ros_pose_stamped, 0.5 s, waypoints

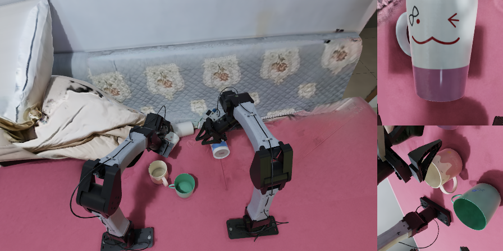R 304 -75 255, -15 75 -65, -14 -66 -73, 35. L 362 106 126, 31 -12 -94, -51 -86 -6, 92. Camera -103 -8 952, 57 -3 -82, -9 -100 -3
right_pose: {position: {x: 0.3037, y: -0.0753, z: 0.2546}, orientation: {x: -0.907, y: 0.033, z: 0.097, w: 0.408}}
right_gripper: {position: 0.0348}
left_pose: {position: {x: 0.3620, y: 0.1063, z: 0.1263}, orientation: {x: 0.950, y: -0.265, z: 0.166, w: 0.016}}
left_gripper: {position: 0.0916}

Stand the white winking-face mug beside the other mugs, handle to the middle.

right_pose: {position: {x: 0.3018, y: -0.0730, z: 0.2595}, orientation: {x: -0.904, y: 0.032, z: 0.096, w: 0.416}}
right_gripper: {position: 0.0359}
left_pose: {position: {x: 0.3620, y: 0.1071, z: 0.1258}, orientation: {x: 0.949, y: -0.265, z: 0.169, w: 0.014}}
left_gripper: {position: 0.0918}
